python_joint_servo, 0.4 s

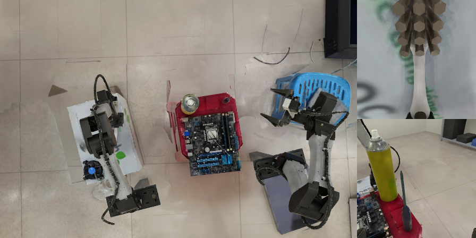R joints -32 64 34 -32 -79 -61, 254 -272 652, 59 79 -17, 80 -60 -2, 92. L joints 4 155 84 -32 -4 17, 335 348 239, -24 6 -97, -24 -97 0, 11. Camera 230 64 1794, 4 -1 -100, -24 -97 0
right.servo_j([-0.558, 1.122, 0.597, -0.566, -1.385, -1.067])
right.gripper.move(0.092)
left.servo_j([0.067, 2.713, 1.462, -0.561, -0.078, 0.300])
left.gripper.move(0.011)

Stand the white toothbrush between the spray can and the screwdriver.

right.gripper.move(0.093)
left.servo_j([0.068, 2.580, 1.398, -0.627, -0.076, 0.302])
left.gripper.move(0.005)
